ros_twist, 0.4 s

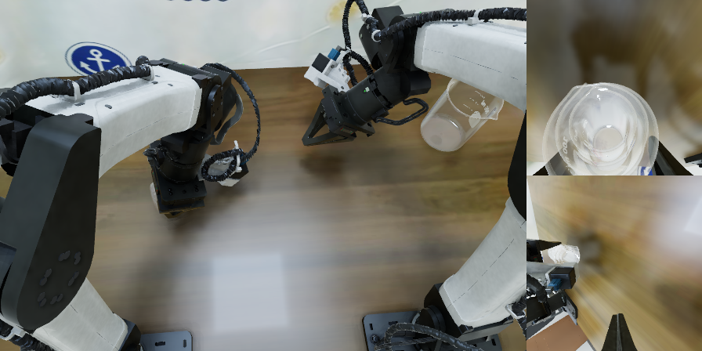R 309 -74 84, -10 67 -73, 18 -71 -68, 0. L 244 163 35, -8 33 -94, -97 -23 0, 63. Camera -5 45 608, 43 -6 -90, -8 -100 3

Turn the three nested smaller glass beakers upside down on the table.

right_twist: {linear: {x: -0.017, y: 0.109, z: -0.051}, angular: {x: 0.09, y: 0.03, z: -0.03}}
right_gripper: {position: 0.000}
left_twist: {linear: {x: 0.007, y: -0.010, z: 0.016}, angular: {x: -0.51, y: -0.14, z: -0.05}}
left_gripper: {position: 0.063}
